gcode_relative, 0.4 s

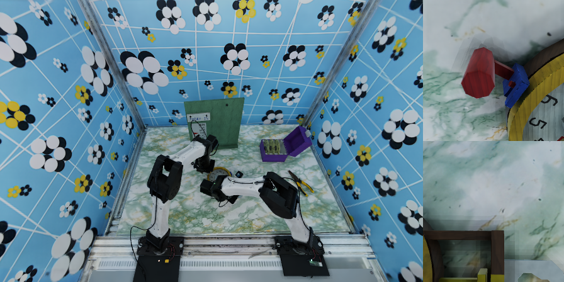R 249 -34 25, 45 -39 -80, -66 -76 -1, 15. L 341 114 57, 0 0 -100, -21 -98 0, 27. Camera -129 66 893, 64 1 -77, 0 -100 -2

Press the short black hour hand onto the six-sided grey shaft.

T1 G91 G1 X0.1 Y0.3 Z0.0 A0.0 B0.0 C0.0 S0.0
T2 G91 G1 X14.6 Y55.7 Z-0.2 A0.1 B-0.3 C-5.6 S33.2
